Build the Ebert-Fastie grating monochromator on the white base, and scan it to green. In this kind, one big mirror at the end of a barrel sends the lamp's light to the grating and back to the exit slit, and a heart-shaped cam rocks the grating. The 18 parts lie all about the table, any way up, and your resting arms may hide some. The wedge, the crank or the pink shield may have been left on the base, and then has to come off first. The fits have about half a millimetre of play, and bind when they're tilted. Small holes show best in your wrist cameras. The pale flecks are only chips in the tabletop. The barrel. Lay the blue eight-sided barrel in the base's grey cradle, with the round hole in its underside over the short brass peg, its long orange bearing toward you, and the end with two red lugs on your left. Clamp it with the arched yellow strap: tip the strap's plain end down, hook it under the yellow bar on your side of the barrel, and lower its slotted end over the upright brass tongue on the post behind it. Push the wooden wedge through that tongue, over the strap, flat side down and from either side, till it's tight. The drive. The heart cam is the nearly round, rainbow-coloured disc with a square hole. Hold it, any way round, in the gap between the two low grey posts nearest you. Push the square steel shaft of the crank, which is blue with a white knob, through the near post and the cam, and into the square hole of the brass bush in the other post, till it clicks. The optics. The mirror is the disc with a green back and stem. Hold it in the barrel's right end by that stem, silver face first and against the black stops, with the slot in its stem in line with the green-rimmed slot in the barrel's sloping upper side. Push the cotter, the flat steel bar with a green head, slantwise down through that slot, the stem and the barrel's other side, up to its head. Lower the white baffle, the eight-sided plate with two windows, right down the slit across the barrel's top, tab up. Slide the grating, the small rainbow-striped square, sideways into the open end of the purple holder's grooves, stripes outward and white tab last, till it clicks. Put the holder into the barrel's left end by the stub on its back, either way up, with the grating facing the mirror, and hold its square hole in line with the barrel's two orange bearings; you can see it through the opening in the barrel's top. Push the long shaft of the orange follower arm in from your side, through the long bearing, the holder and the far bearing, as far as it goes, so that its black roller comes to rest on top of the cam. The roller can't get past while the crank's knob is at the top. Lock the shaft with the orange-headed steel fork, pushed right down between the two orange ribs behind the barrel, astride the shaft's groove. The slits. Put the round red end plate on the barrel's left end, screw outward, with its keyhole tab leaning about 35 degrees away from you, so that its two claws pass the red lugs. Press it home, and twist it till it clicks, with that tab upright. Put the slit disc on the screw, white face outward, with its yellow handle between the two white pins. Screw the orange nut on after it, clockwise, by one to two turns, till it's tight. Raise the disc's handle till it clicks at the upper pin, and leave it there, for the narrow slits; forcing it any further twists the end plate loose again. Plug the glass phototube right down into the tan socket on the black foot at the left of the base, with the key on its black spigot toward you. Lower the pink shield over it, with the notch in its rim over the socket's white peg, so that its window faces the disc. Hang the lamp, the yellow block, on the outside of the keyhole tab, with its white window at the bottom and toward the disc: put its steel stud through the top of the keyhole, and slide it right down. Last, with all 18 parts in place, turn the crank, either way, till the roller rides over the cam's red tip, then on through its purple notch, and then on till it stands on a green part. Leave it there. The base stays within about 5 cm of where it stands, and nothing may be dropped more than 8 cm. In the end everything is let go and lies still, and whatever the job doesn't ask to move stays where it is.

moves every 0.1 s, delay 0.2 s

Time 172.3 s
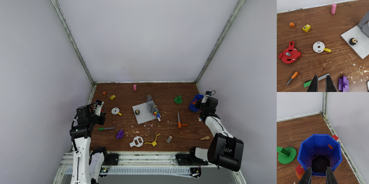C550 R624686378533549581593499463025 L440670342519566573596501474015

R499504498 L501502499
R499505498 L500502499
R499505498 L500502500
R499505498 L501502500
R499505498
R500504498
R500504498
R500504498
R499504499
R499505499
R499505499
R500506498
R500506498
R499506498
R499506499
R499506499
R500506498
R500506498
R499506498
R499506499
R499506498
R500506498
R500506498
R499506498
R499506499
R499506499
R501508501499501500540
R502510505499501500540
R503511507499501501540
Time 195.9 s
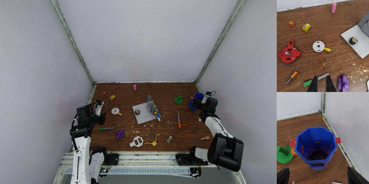C550 R624687377534550580592499461094 L440671342519566572597500474015

R499502499
R499502499
R499502499
R500502499
R500502499
R500502499
R500502499
R500502499
R500502499
R497486495499503502500
R495470492498506504500
R492461494498512507500
R494456497499518509500
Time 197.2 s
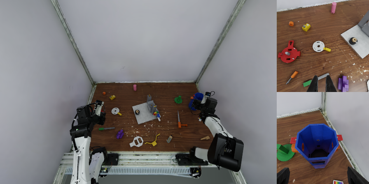C550 R623688377533553578592499461094 L440671342519566572597500474015

R495472497497523510500
R497490494494526510500
R497503495492529508500
R497507495493530506500
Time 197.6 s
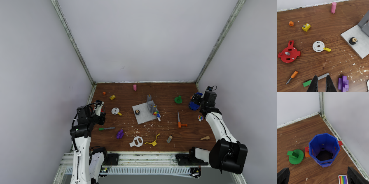C550 R618675378538555574587506450094 L440671342519566572597500474015

R497505497496531501500
R498502497499532497500
R498502500501531493500
R498502502504529489500
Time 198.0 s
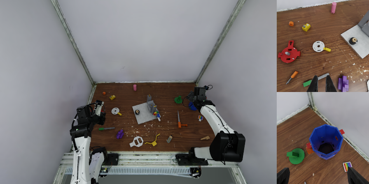C550 R613679380550564559573505432094 L440671342519566572597500474015

R507505505505525487500
R515506506506521487500
R520504507507517488500
R516496507508512491500
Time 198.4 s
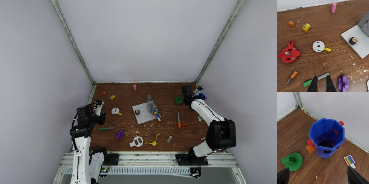C550 R609685382566560545557499418094 L440671342519566572597500474015

R515493507507508494500
R516495506505506495500
R516499505503505496500
R516502504501504496500
